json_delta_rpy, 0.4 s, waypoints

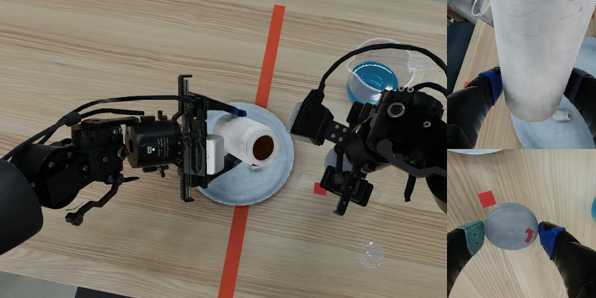R 306 -135 68, 19 8 -98, 95 -27 16, 50. L 316 14 85, 41 -83 -37, -79 -12 -60, 50. Camera 57 -6 656, 38 6 -92, 15 -99 0

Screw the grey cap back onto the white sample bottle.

{"right": {"position": {"x": -40.7, "y": 43.6, "z": 76.7}, "rotation": {"roll": 2.5, "pitch": -17.8, "yaw": 20.9}, "grip": 0.27}, "left": {"position": {"x": 0.0, "y": 0.3, "z": -0.1}, "rotation": {"roll": 0.1, "pitch": 0.0, "yaw": 0.0}, "grip": 0.27}}
